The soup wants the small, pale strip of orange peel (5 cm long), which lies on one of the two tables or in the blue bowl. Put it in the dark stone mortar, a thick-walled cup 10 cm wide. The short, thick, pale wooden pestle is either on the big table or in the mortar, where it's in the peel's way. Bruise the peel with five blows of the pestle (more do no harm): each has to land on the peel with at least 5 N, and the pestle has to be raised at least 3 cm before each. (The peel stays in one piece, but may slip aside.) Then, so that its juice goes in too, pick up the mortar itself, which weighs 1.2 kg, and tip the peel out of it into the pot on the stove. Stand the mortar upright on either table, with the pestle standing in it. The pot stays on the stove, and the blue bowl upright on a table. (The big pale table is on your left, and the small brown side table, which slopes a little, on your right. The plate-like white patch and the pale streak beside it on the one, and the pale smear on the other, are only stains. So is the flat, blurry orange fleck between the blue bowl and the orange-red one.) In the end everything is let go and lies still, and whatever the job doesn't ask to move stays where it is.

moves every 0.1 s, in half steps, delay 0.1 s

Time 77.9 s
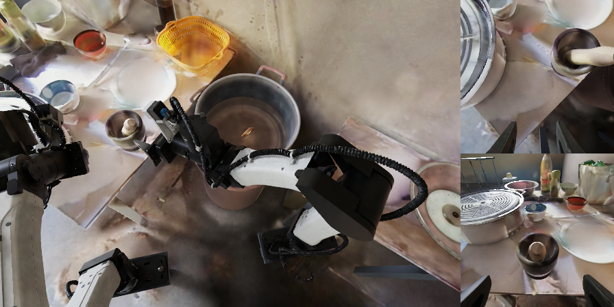C566 R457643328417524549552505585093 L418641308488584554597499522041

hold
hold
hold
hold
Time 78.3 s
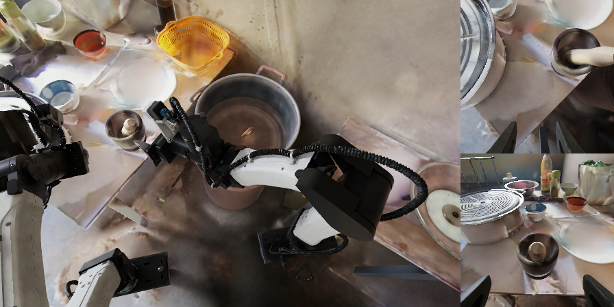C566 R457643328417524549552505585093 L418641308488584554597499522041

hold
hold
hold
hold
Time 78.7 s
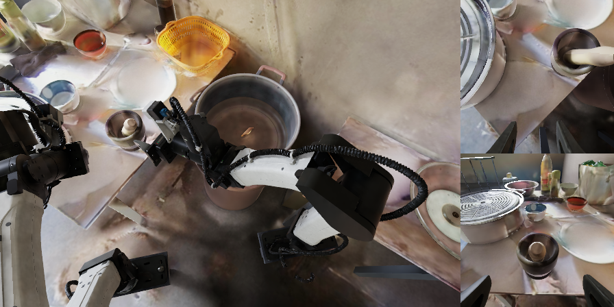C566 R457643328417524549552505585093 L418641308488584554597499522041

done
